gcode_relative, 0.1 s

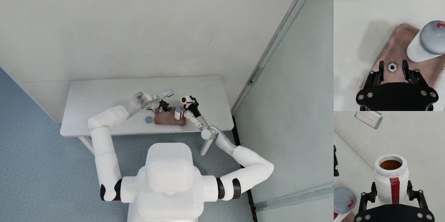R 567 -138 185, 91 41 4, 27 -67 69, 53. L 587 -17 83, 32 -60 -73, -88 -47 0, 32. Camera -147 31 1257, 51 -3 -86, -1 -100 2

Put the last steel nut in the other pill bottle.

T1 G91 G1 X0.0 Y0.0 Z0.0 A0.0 B0.0 C0.0 S12.2
T2 G91 G1 X1.7 Y-0.1 Z-5.0 A0.0 B0.0 C0.0 S33.3
